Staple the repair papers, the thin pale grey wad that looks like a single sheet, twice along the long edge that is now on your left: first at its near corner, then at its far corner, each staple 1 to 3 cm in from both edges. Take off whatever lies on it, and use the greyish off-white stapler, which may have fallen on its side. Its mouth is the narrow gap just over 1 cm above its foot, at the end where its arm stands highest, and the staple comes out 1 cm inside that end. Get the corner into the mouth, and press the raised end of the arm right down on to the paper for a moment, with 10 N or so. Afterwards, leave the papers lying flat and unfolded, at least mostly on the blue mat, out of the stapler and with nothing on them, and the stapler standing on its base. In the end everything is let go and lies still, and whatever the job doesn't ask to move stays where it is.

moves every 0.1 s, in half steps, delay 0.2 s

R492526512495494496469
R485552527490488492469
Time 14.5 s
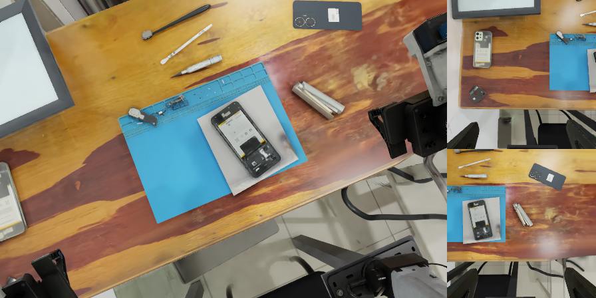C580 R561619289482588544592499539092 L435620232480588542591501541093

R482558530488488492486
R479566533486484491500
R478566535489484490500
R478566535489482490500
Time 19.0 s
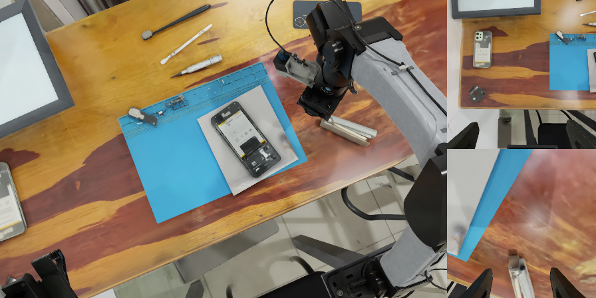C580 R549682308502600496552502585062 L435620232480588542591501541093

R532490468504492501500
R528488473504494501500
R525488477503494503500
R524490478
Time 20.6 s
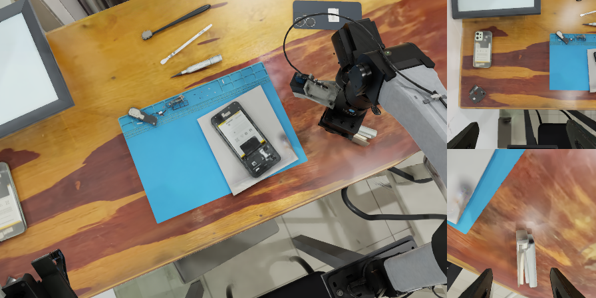C580 R557681299502600498544501590062 L435620232480588542591501541093

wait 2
R503518505499502502494
R503532509499504502494
R504540506
R502538501494504500500
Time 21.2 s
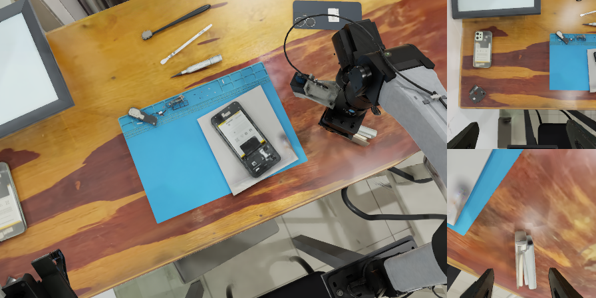C580 R557681300502600499544500590059 L435620232480588542591501541093

R499542496492502499500
R500544494492502499500
R499544491490502499500
R499542489490502499500
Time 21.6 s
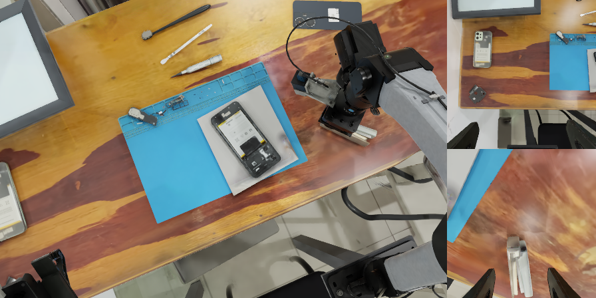C580 R558684302501600502545497589056 L435620232480589542591501541093

R499540491492502499500
R499540491492502499500
R499538491490502499500
R499534491490502499500
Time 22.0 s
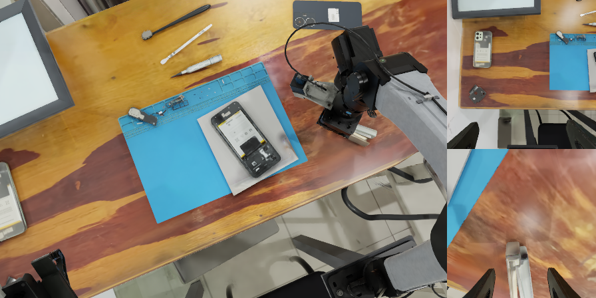C580 R558688302501600503545497589056 L435620232480589542591501541093

R499528491490502499500
R498524493492502499500
R498524493492502499500
R498524493492502499500
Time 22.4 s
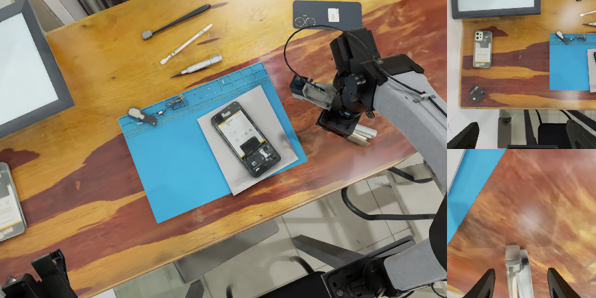C580 R558689301501600502545498589056 L435620232480589542591501541093

R500524494492502499500
R500518494494502500500
R499510497
R498504499
hold
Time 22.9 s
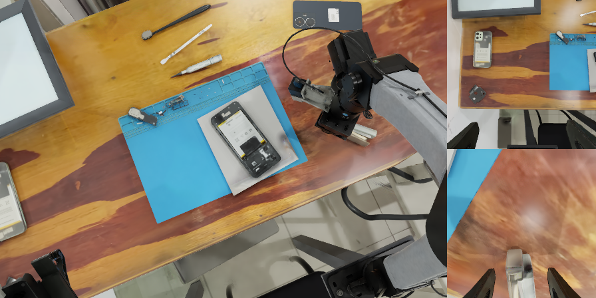C580 R558692301502600499545500589056 L435620232480589542591501541093

hold
hold
hold
R498500499500500500463
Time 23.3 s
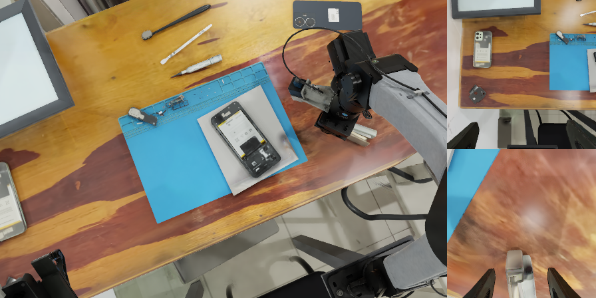C580 R558692301502600499546501589056 L435620232480589542591501541093

R498500499500500500463
R500500500500500500483
R500500500500500500494
R500498500500500500494
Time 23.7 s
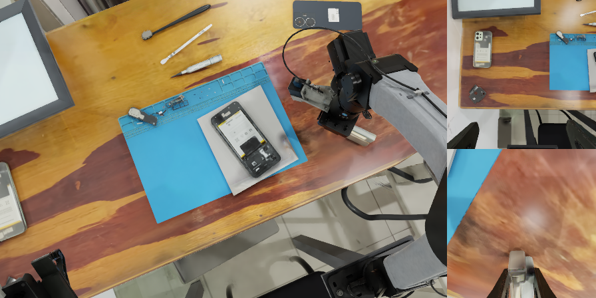C580 R558692301501600499546501589026 L435620232480589542591501541093

R501500498500500500494
R500500500500500500504
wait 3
R491470497
R482440492
R456428492511494499500
R430416508529488501500
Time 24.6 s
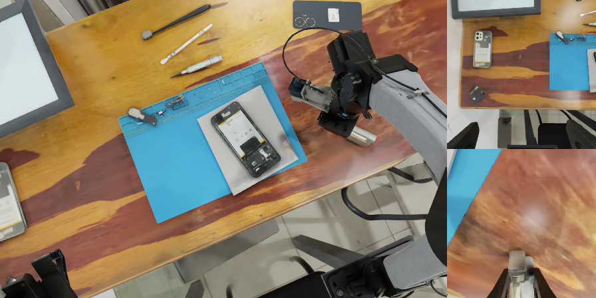C580 R558692299502600495547503588026 L435620232480589542591501541093

R427416512535486503500
R429428504537486502500
R430444496538486500500
R432456484535484495500
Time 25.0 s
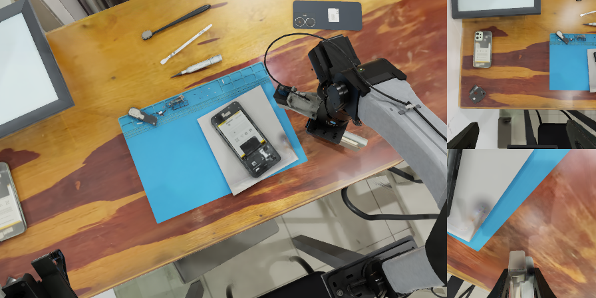C580 R549685296501600501541499591026 L435620232480589542591501541093

R431460479535484495500
R430460483539486496500
R436458483537488495500
R434458483539488496500
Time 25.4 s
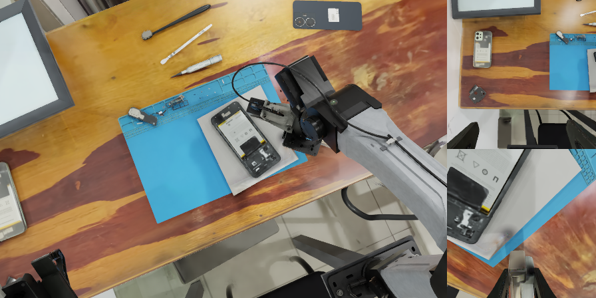C580 R535681293499599517531484594026 L435620232480589542591501541093

R433458486541486497500
R437458488539488496500
R437460488541488497500
R434460489543488497500
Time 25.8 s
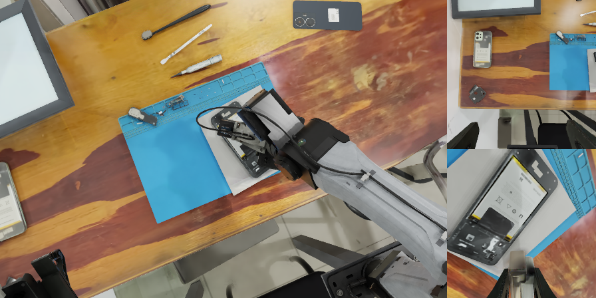C580 R522680288497595532520470593026 L435620232480589542591501541093

R439462488541488497500
R439466488541488497500
R437474488544488495500
R441482487540488494500
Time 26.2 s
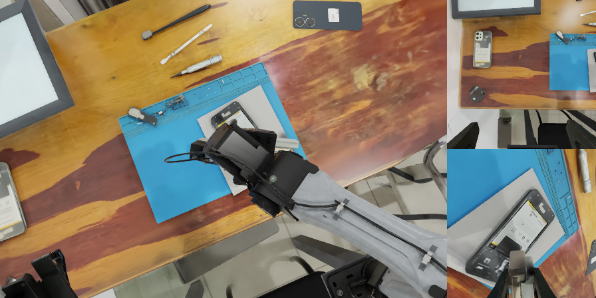C580 R509677284492588547511454588026 L435620232480589542591501541093

R442490485539488492500
R439490488540488492500
R441488489540488492500
R439486488541486490500
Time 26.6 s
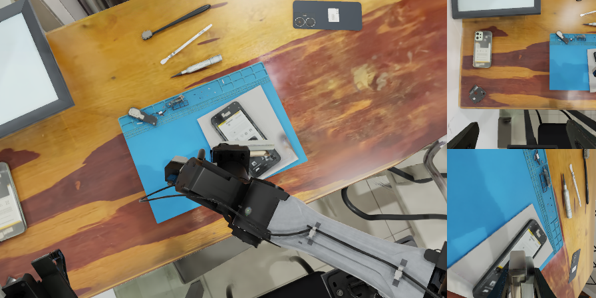C580 R499677281487580558504442581026 L435620232480589542591501541093

R435484487543486491500
R436480489542486493500
R430476488542484493500
R423470490544484495500
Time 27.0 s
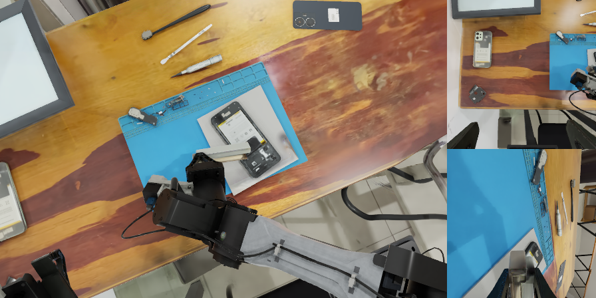C580 R486680276480569569495429570026 L435620232480589542591501541093

R424468488544486495500
R422476487541488497500
R424482488537490495500
R435484491533494496500
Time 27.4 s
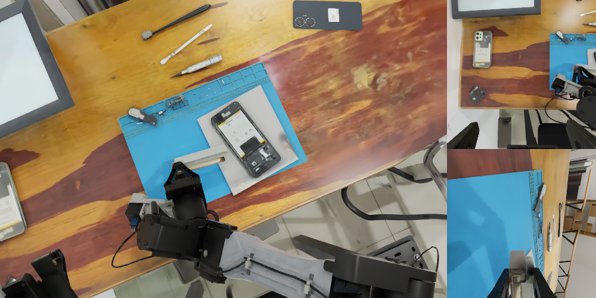C580 R475684273473558577488419557026 L435620232480589542591501541093

R446486493528496497500
R451482494523498501500
R453482495520500502500
R458480494518500504500
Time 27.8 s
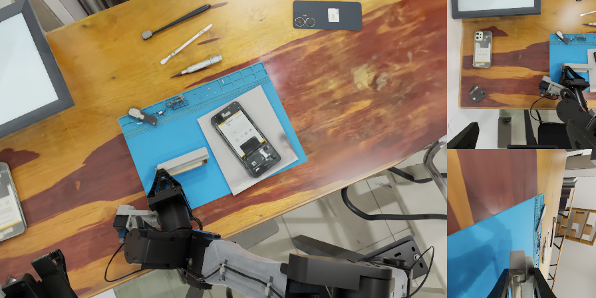C580 R467688270470551580483414548026 L435620232480589542591501541093

R461476496518502504500
R469470498516502503500
R475476498511502504500
R480482498511502504500
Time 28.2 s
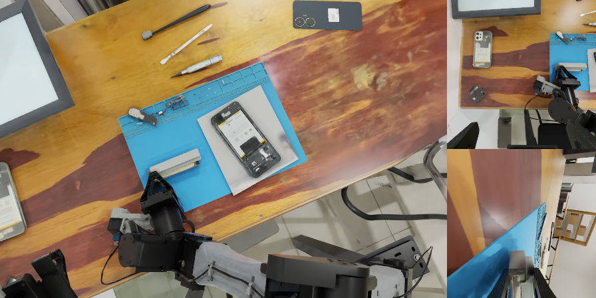C580 R462691269469547582482412544026 L435620232480589542591501541093

R482488498509502503500
R482492496510502501500
R485496495508500501500
R485496495506500500500
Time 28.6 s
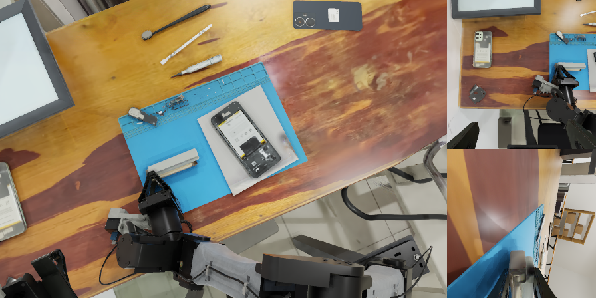C580 R461691270469545583483411542026 L435620232480589542591501541093

R487496494
R487496494
R487496494
R487496494
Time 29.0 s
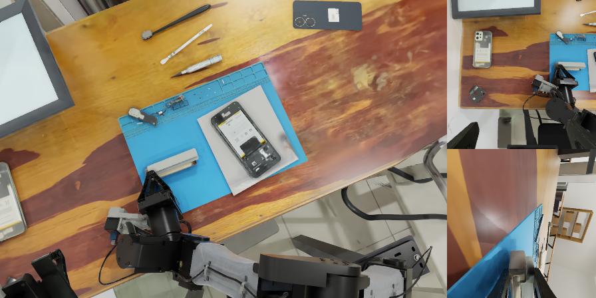C580 R461691270469544584484410541026 L435620232480589542591501541093

R487496494
R489496494
R491494495
R493496496
R495496496
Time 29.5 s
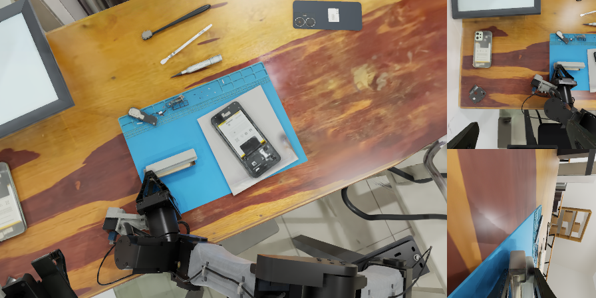C580 R460691270469543585484410540026 L435620232480589542591501541093

R497496497
R497496497
R498496499
R498496499
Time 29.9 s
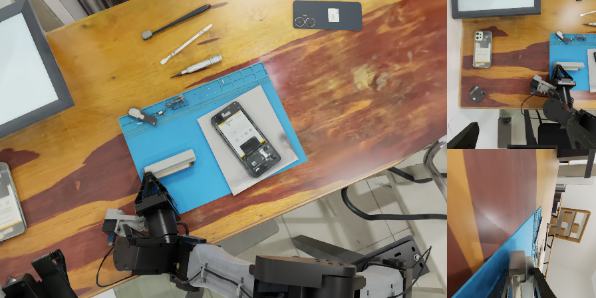C580 R460691269469543585483410539026 L435620232480589542591501541093

R499496502
R499496502
R500496500
R499496502
hold
R499496502
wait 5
R500492500500500500514
R500486500500500500512
R500486500499500502507
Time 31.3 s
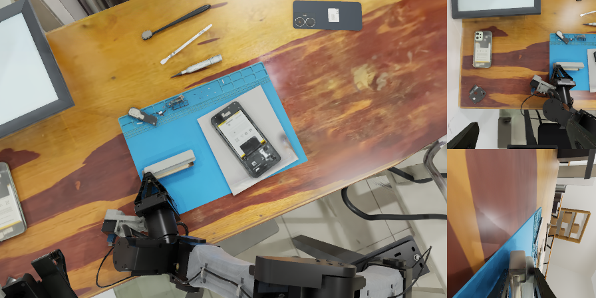C580 R459691269469543585483410539028 L435620232480589542591501541093

R500486500
R499488502
R500486500
R505484485
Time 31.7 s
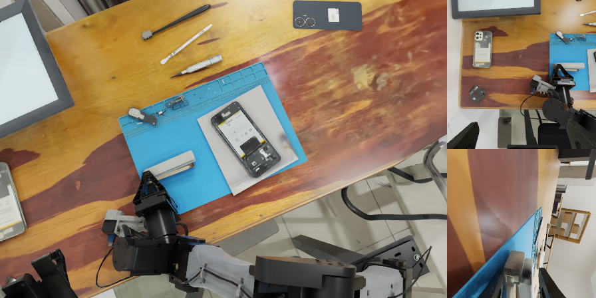C580 R459692269469543585482410539038 L435620232480589542591501541093

R512482470
R516454459
R520428458500504506500
R520432477501506511500
R534434499492518516540
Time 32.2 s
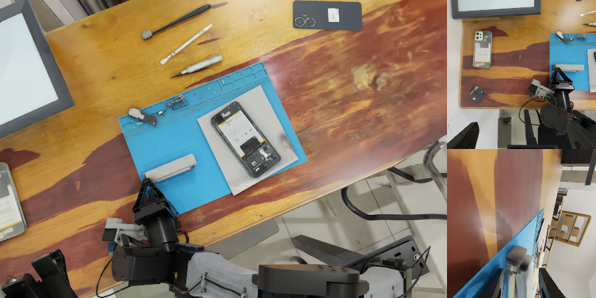C580 R460690264469545583477411540038 L435620232480589542591501541093

R553444513482530515540
R556452523474538521532
R538448531469544536514
R537458540466546539507 L510518514503514499469
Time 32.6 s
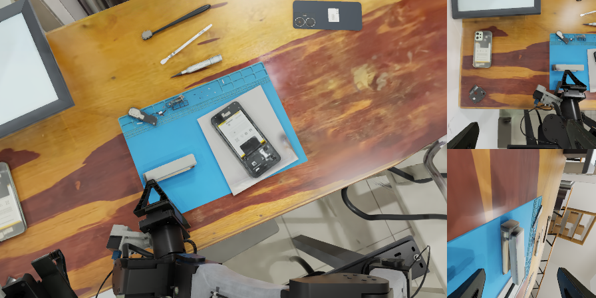C580 R467683261476551582475415546081 L435620232480589542591501541093

R541470543465548537500 L521536526504530499469
R543478537465546535500 L533548534505544497485
R539478534465546535500 L544546538508554496500
R541478535464544532500 L549540542511558497500
